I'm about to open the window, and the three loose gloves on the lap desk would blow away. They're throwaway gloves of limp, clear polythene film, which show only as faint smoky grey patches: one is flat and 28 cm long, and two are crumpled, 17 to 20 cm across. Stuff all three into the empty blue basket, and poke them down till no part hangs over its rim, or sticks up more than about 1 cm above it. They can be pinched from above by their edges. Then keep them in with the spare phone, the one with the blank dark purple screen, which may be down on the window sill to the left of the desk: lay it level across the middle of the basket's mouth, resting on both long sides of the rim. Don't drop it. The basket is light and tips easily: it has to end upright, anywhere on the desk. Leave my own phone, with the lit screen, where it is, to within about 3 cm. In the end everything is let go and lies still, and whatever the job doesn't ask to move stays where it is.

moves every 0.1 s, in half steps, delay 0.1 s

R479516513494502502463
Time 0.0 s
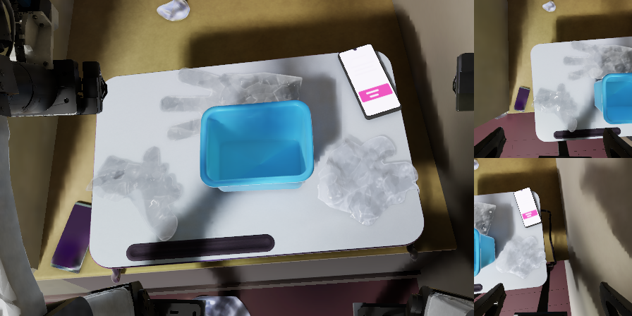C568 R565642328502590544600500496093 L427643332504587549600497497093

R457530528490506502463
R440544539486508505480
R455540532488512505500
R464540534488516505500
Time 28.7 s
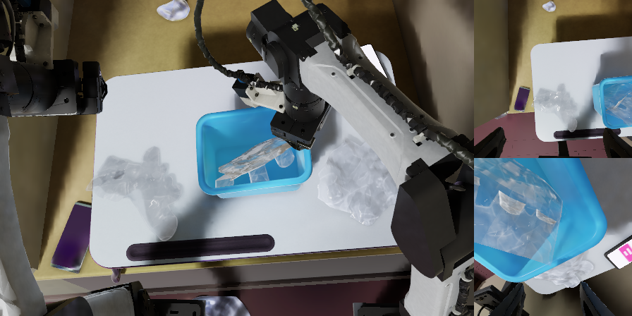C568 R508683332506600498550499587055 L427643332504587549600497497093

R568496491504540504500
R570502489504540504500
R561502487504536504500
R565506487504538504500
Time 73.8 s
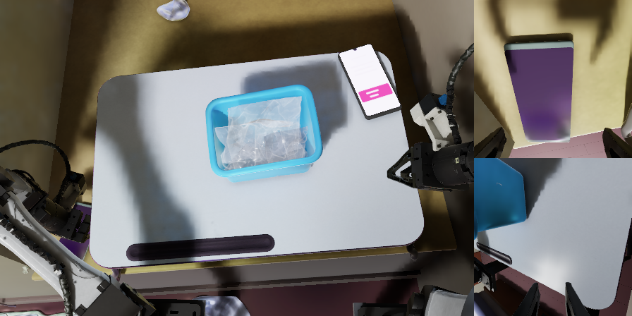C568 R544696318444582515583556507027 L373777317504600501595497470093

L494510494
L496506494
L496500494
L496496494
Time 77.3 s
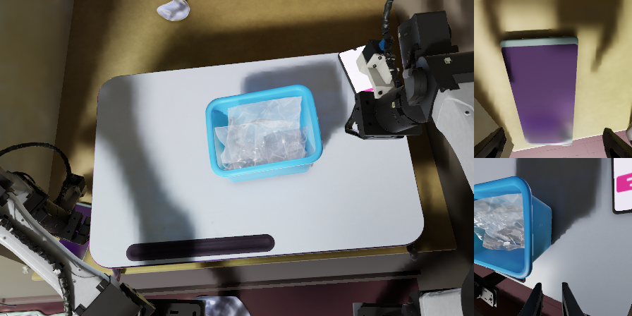C568 R525683335458589515590540516021 L372779316504600500595497470093

R463484528499508482500
R455490520495508480500
R439488527495508478500
R453492520495506482500
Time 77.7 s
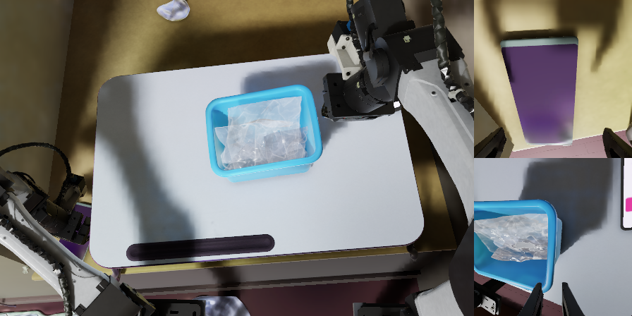C568 R516679340465592515593533517021 L372779316504600500595497470093

R457498512493510482500
R452502506493510480500
R436502507493510478500
R448502502495508482500
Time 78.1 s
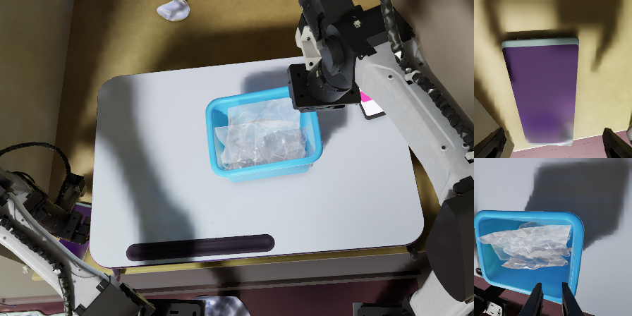C568 R507678343471595513595527516021 L372779316503600500595497470093

R452504502495510482500
R452504502493510480500
R440502507495510478500
R450506500495508482500
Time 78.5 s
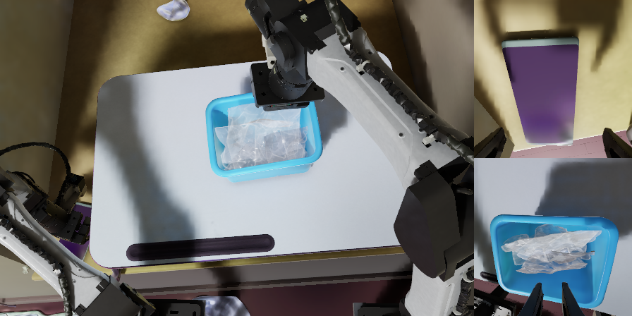C568 R493677343478597510597521516021 L372779316503600500595497470093

R464508496493508482500
R478506497495508482500
R478504503497508484500
R482508501497508484500
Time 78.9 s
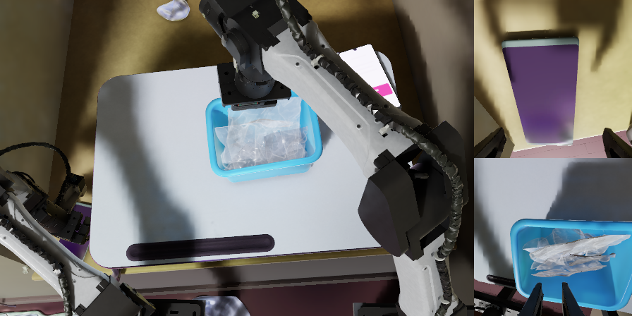C568 R484677343482598508597516515021 L372779316503600500595497470093

R484508495495506486500
R488508499497506488500
R494508500497504488500
R494508500499504488500
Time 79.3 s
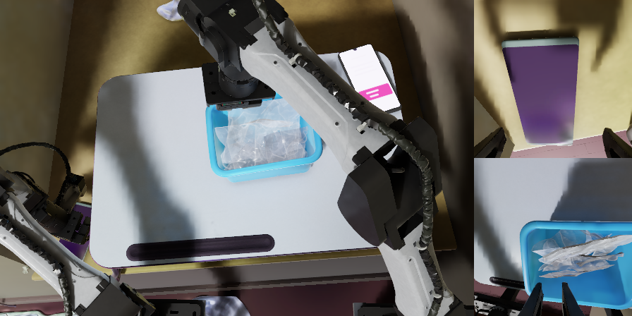C568 R479677343486599506598513513021 L372779316503600500595497470093

R492508500499504488500
R492508500499502488500
R496508500500502490500
R504508502500502490500
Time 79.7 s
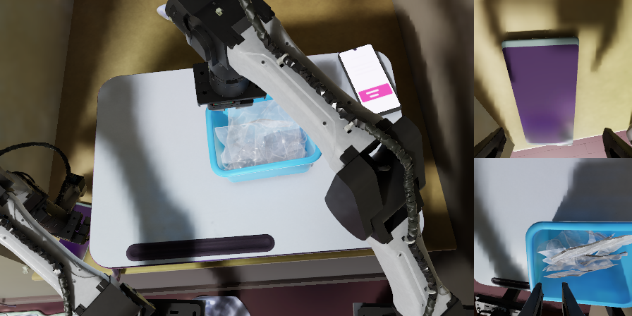C568 R477677343488599506599511513021 L372779316503600500595497470093

R508508500500504492500
R508508502502504492500
R506508504502502494500
R506508504502502494500
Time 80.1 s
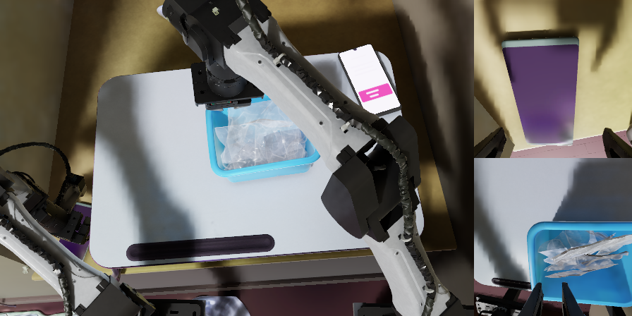C568 R476677343489599505599510513021 L372779316503600500595497470093

R506508502502502494500
R504508502
R502508500
R502508500
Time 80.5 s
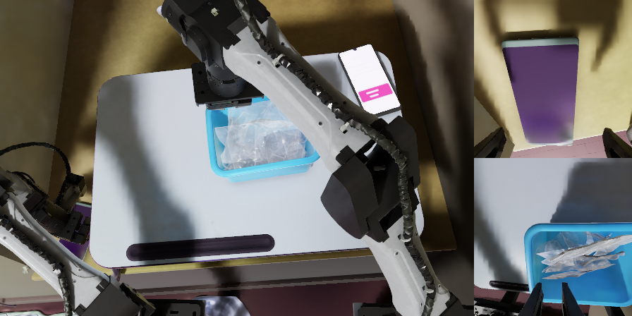C568 R477677344491599507599508512021 L372779316503600500595497470093

R500506500
R502504498
hold
hold
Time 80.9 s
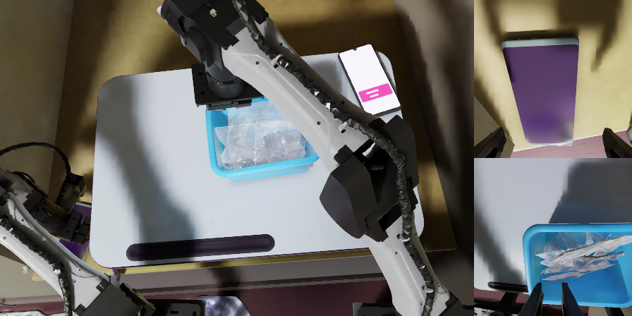C568 R477678344492599507599507512021 L372779316503600500595497470093

hold
R498496500
R500496500
R504520502496500496500
R510544502490500492500
R512560501488500491500
R510570504488498491500
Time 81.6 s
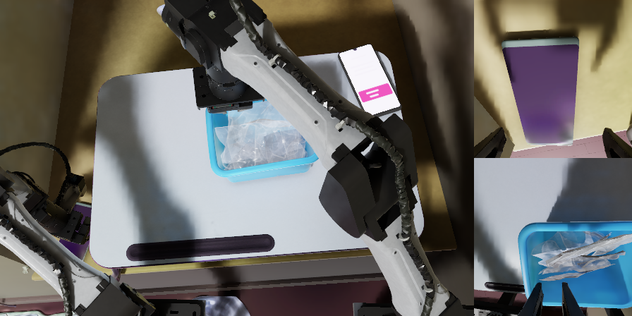C568 R478681343494600504599505512021 L372779316503600500595497470093

R504562506492498494500
R500552510496498498500
R499550512498498498500
R499550512496500498500
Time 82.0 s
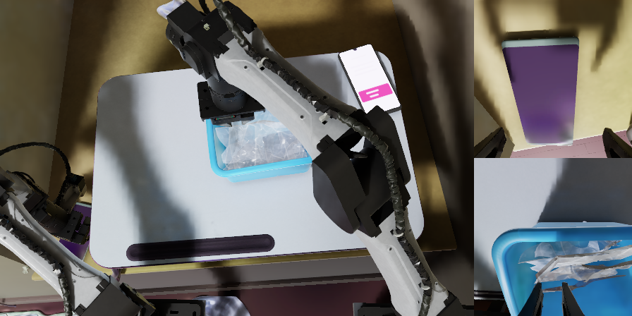C568 R479691342499600498599501512021 L372779316503600500595497470093

R499554514
R501556512496500498500
R502540510
R504524510
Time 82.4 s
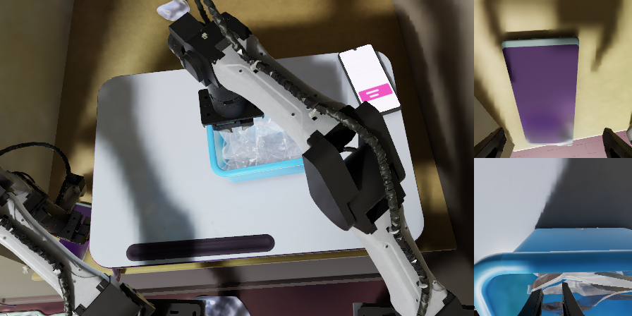C568 R478698343501600497599500512021 L372779316503600500595497470093

R504468506504500506500
R506418502510500510500
R506374502517500515500
R504332502523500521500
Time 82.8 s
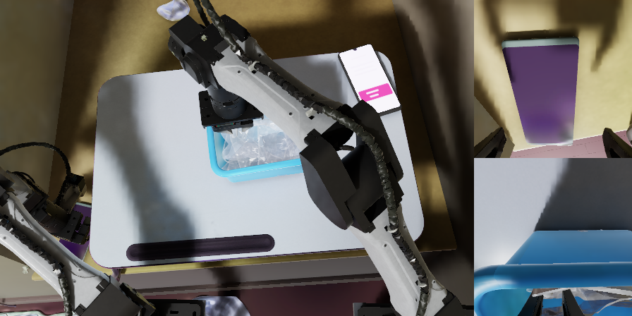C568 R478699343501600496599500512021 L372779316503600500595497470093

R504354502521498519500
R508400498515498513500
R512454493
R510482496
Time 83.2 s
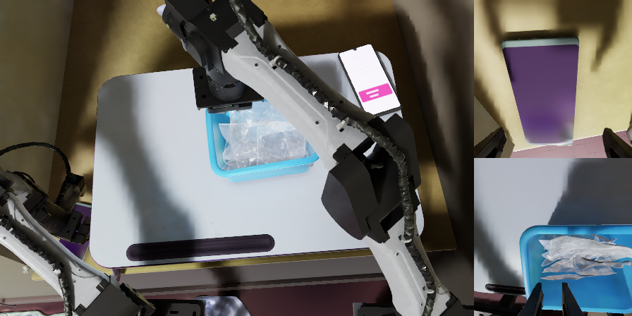C568 R477680344492599506599507512021 L372779316503600500595497470093

R508484500
R506484500
R504484502
R502484502
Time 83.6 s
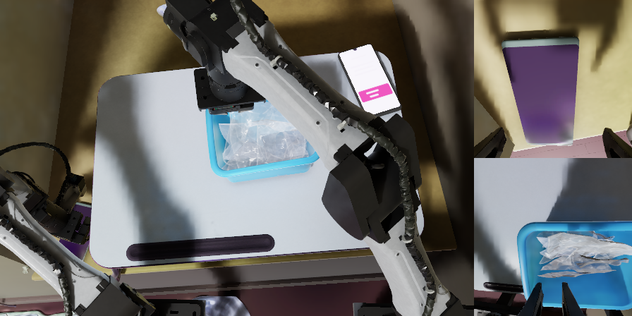C568 R478680343493600505599506512021 L372779316503600500595497470093

R502484502
R500484502
R498486502
R498490500
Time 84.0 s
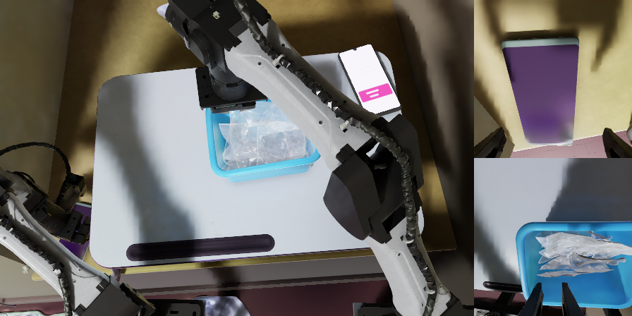C568 R479679343493600506599506513021 L372779316503600500595497470093

R496496500
hold
hold
hold
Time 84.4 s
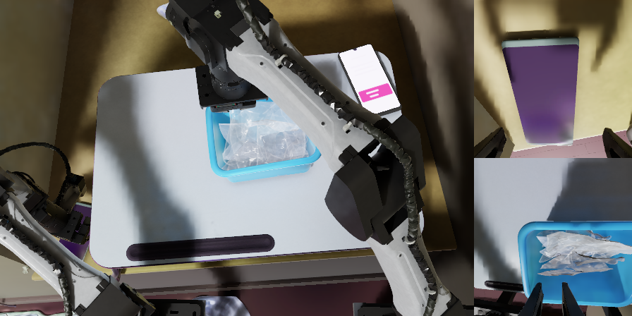C568 R479678343492599506599507513021 L372779316503600500595497470093

hold
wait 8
R530502501500500504500 L498510498500498500500
R560502503502500510500 L494518496500496500500
R586504504505500514500 L492528494
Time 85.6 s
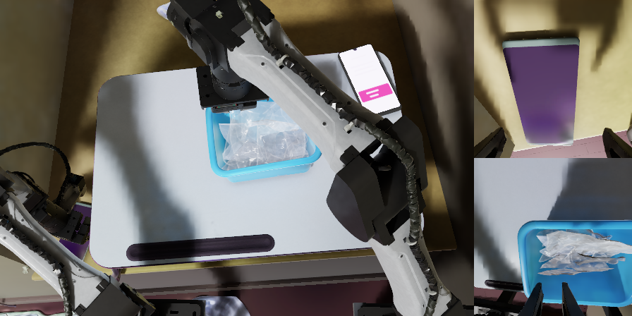C568 R480678342491599505599508513021 L372779317503600500595497470093

R561498513509500512500 L496526492
R549500518511496516500 L498526490498494498500
R549512518511492516500 L498526490498494498500
R568522507507492516500 L494530492498494500500
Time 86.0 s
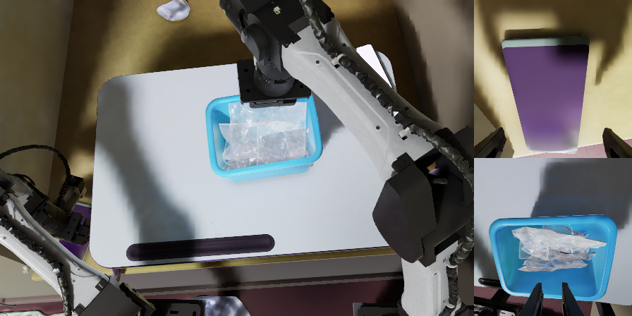C568 R493676343487599509599512509021 L371781317503600501596497471093

R555514513507494512500 L498526490
R553506518511494514500 L502522490
R553508514511490516500 L502518492
R570516505507490516500 L500520492
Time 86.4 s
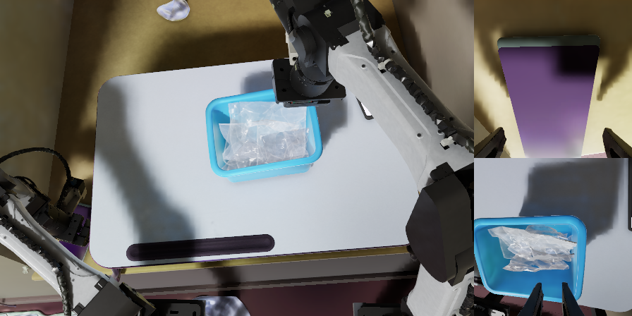C568 R504677344481597512598518510021 L370785316503600501596497472093

R554512507507494512500 L500518492
R551514510509492514500 L502518490
R552522506509490518500 L502520490
R566530499507488520500 L502522490
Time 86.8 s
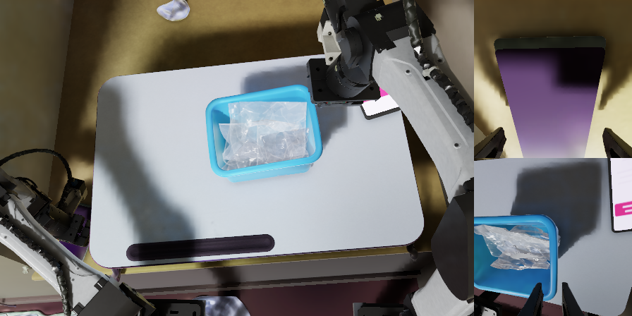C568 R516678344474595515596525511021 L370786317503600501596498472093

R552522506507492516500 L502518492
R540530502503488522500 L502520490
R534540496499484528500 L502520492
R540550490495486530500 L502522492
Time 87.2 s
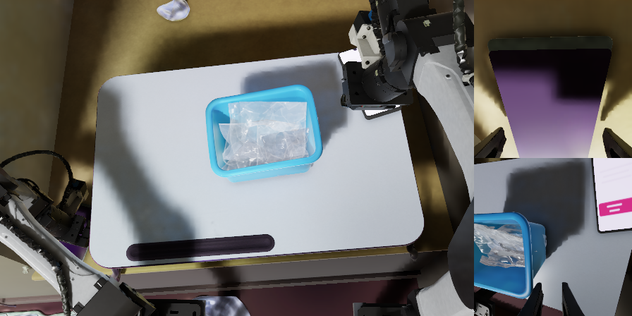C568 R527681344466593516594532512021 L369788317503600501596498472093

R532540493495488524500 L504518490
R514540493497486524500 L504512490
R508546492495486522500 L502508490
R507554488491488522500 L502508492
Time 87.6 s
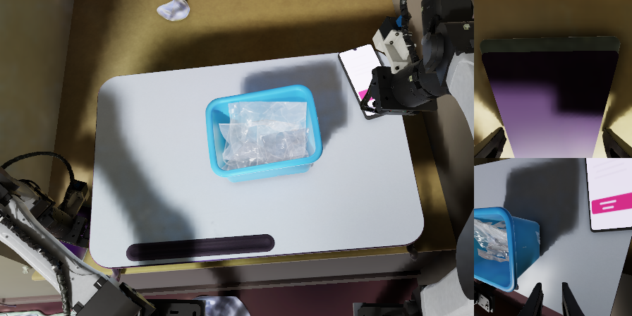C568 R534684343456589515590542514021 L370790317503600501596498472093

R512552489489492519500 L502508490
R506544492491492518500 L504508490
R502540490493492516500 L502508492
R501540488493492516500 L502506494
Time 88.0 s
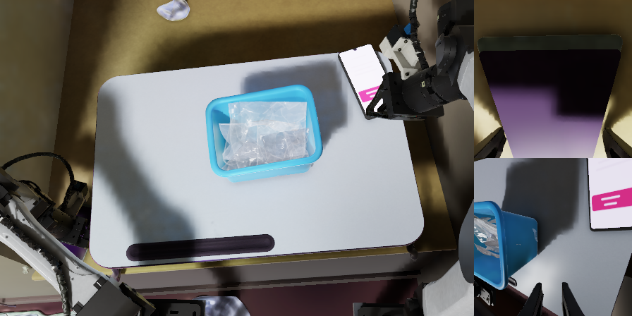C568 R537688343450586512586548515021 L370790316503600501596497473093

R501540486491494514500 L502504494
R501540488491494514500 L502504494
R499538488491496512500 L502504496
R497534488490496510500 L502504496
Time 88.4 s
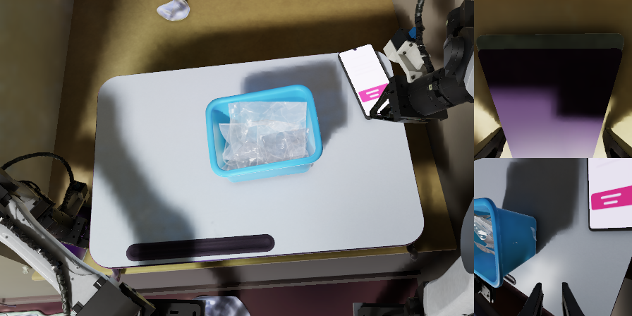C568 R538690343446584511584552516021 L370790316503600501596497474093

R493530488492496510500 L502504496
R493528488492496508500 L502504496
R493526488492498508500 L502504496
R493528488490498508500 L502504496
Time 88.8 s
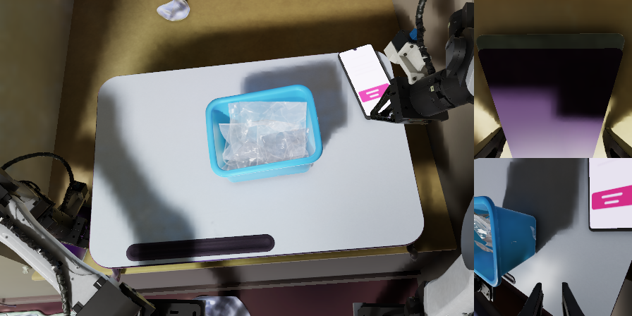C568 R538691343445583511583553518021 L370790316503600501596497474093

R496524490492500506500 L502504496
R496514494496500504500 L502504496
R498502498 L502504498
L502504496
